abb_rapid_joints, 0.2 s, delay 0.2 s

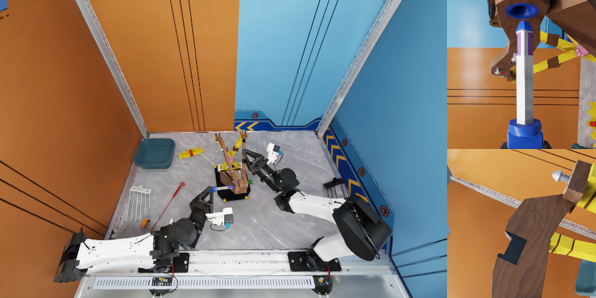R joints 36 84 36 66 -8 75, 338 -30 297, 69 67 28, 40 -3 -92, 29. L joints -79 38 21 19 -59 90, 186 108 264, 94 -34 1, 0 -1 -100, 22. Camera -129 51 876, 64 1 -76, 0 -100 -1
T_ROB_R: MoveAbsJ [35.7,84.3,35.9,66.0,-8.0,75.3], vmax, fine, tool0;
T_ROB_R: g_MoveTo 29.5;
T_ROB_L: MoveAbsJ [-79.2,38.5,21.2,18.5,-59.4,89.6], vmax, fine, tool0;
T_ROB_L: g_MoveTo 21.5;

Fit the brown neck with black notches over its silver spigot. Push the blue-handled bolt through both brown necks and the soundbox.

T_ROB_R: g_MoveTo 0.0;
T_ROB_L: MoveAbsJ [-79.4,40.6,22.1,20.2,-59.6,89.4], vmax, fine, tool0;
T_ROB_L: g_MoveTo 0.0;
